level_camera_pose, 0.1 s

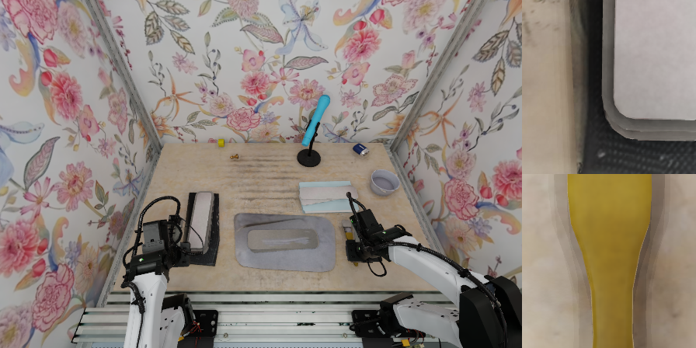R 318 831 326, 1 97 25, 100 0 -3, 17. L -262 765 311, -2 87 49, 100 1 3, 39. Camera 863, 0 77 64, 100 1 0
R580708332501597525600500497017 L435691328498587549600501503039

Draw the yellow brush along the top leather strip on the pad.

R580710331501597525600500497012 L434691328498587549600501503038
